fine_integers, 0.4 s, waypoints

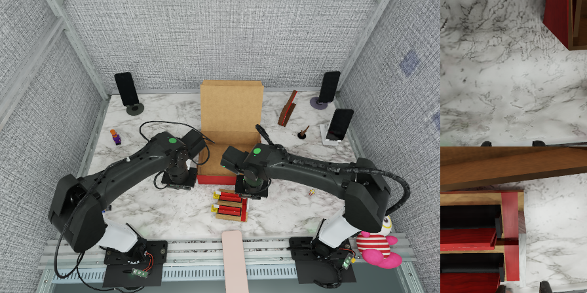R 155 -73 91, 0 0 -100, -17 -99 0, 20. L 182 148 114, -1 0 -100, -15 -99 0, 28. Camera -144 30 856, 55 -1 -84, -2 -100 0
15469,-7320,9075,-31264,2690,79,2039,18216,14805,11447,31325,-2356,-128,2765

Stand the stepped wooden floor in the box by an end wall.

20858,-10385,13544,-31613,3250,-1413,2325,18195,14823,11420,31232,-2481,-154,2712
